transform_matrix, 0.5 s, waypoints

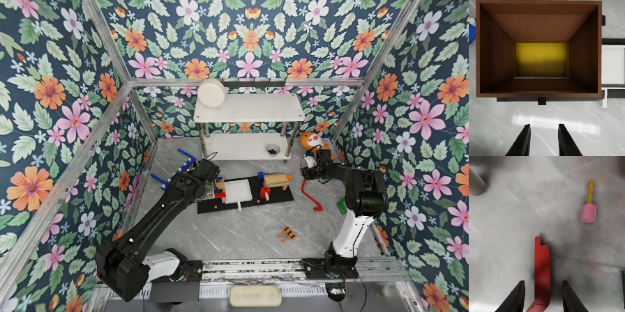R 455 -328 26, 50 8 -86, 15 -99 0, 37. L 254 206 203, 43 5 -90, 13 -99 1, 29. Camera -125 84 908, 63 -1 -78, -2 -100 0
right matrix: 0.852 0.149 0.501 0.455 0.127 -0.989 0.078 -0.328 0.507 -0.003 -0.862 0.026; gripper: 0.037
left matrix: 0.895 0.125 0.428 0.254 0.116 -0.992 0.048 0.206 0.430 0.007 -0.903 0.203; gripper: 0.029

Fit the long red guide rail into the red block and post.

right matrix: 0.855 0.158 0.494 0.456 0.135 -0.988 0.082 -0.326 0.501 -0.004 -0.866 0.017; gripper: 0.038
left matrix: 0.895 0.126 0.428 0.254 0.116 -0.992 0.050 0.206 0.431 0.005 -0.902 0.203; gripper: 0.030
